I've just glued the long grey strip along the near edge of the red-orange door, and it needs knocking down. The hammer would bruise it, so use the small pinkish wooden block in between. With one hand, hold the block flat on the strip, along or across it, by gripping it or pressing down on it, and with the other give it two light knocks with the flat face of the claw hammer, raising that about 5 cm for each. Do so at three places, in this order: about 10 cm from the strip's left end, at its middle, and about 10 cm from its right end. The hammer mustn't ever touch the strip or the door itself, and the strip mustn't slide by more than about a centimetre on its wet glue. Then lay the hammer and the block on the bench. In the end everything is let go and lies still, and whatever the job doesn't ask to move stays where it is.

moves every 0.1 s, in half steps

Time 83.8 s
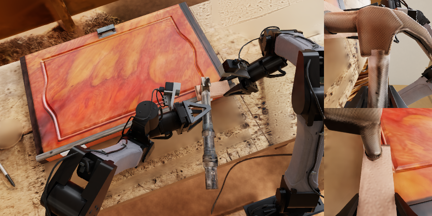C564 R536703362425565488482498598048 L515681342594513532515401495034

R502496494 L496480501483492507490
R502496494 L495474503483492507490
R502488494 L495446503483492507490
R502480494 L495420503488492505490
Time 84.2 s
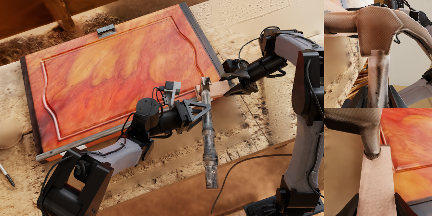C564 R536703362425565488482498598048 L515680342593518531518402501034

R502474494 L496394501491494501490
R502472494 L497394503498494499490
R501432496 L485368500503494505490
R502390499 L475348494504494514490
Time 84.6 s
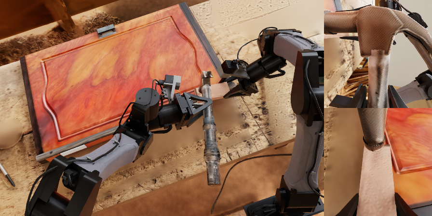C564 R536702360427566483480503598048 L515671342593522530522403506034

R505374506 L457350483508496521490
R505370512510502503490 L449356474515500527490
R511378497511508505490 L437392468517506532490
R515382484513510506490 L430432462515510540490
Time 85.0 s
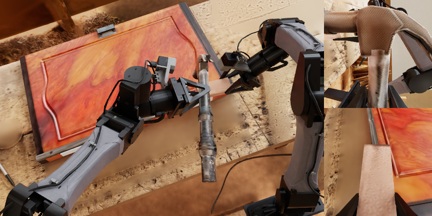C564 R536693360428567480479506598048 L510649341590529531532405497033

R524398470515518505490 L429474451511516545490
R530418457513524504490 L433496438511524547490
R536438457511530504490 L434504428510530549490
R536450471518532503490 L434500421512536548490
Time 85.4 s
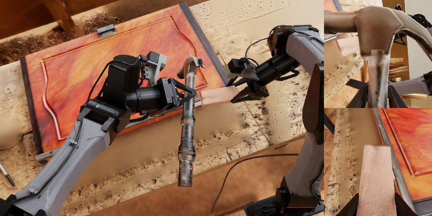C564 R539688348427566483486511598048 L503649338583548527552416489033

R535456481522532505490 L434496417516540545490
R534458485526532504490 L432498414516542543490
R533464489526532504490 L429508411514542544490
R532470491526532504490 L428518409511540545490
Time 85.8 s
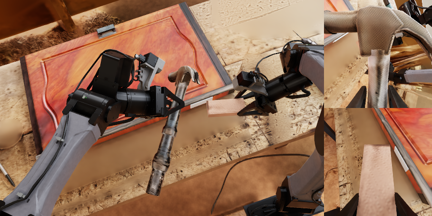C564 R543689338426567491498511599048 L497650331576563519565430470033

R530482497526532504490 L425526410509540547490
R529490501526532504490 L423530409509540547490
R524496511529530502490 L425528410506538542490
R520496523529528502490 L432522414505534537490
